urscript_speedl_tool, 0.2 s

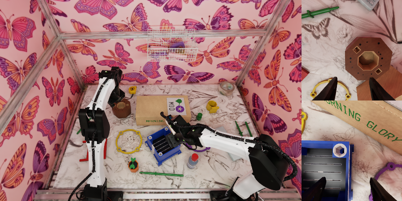R 110 802 407, -24 87 43, 87 -1 50, 75. L -217 750 599, -13 98 14, 64 -3 77, 52. Camera 880, -1 77 64, 100 1 0

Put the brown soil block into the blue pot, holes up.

speedl(in_tool([-0.001, 0.001, 0.002, 0.00, 0.00, 0.00]), a=5) # right
rq_move(46) # right
speedl(in_tool([-0.001, -0.001, 0.001, 0.00, 0.01, -0.02]), a=5) # left
rq_move(111) # left
